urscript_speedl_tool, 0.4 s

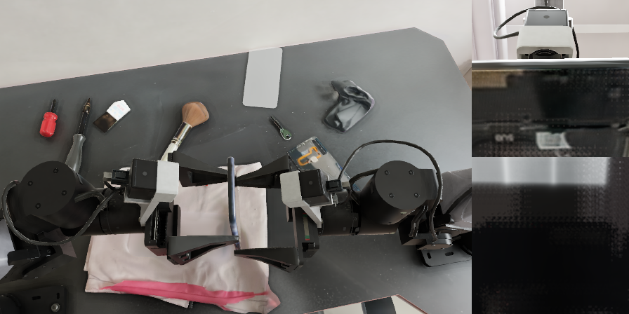R 9 477 137, -100 1 -2, -2 1 100, 92. L -11 435 136, 100 -5 3, 3 -1 -100, 76. Camera 667, 0 91 42, 100 0 0

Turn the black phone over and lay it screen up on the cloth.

speedl(in_tool([0.000, 0.001, 0.002, -0.02, 0.00, 0.00]), a=5) # right
rq_move(83) # right
speedl(in_tool([0.000, -0.001, 0.000, 0.00, 0.00, 0.00]), a=5) # left
rq_move(82) # left
